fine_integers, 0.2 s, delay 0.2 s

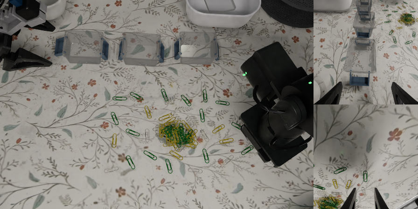R 178 -215 47, 2 2 -100, -85 -53 -2, 27. L 372 182 56, 0 -82 -58, -100 -1 1, 76. Camera 3 3 704, 36 -5 -93, -1 -100 5
17779,-21469,4693,-27299,15098,-120,2651,37227,18243,5551,16601,-16311,8479,7605

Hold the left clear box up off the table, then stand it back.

17242,-21656,4649,-27481,15200,88,2624,37217,18238,5587,16587,-16288,8494,7472
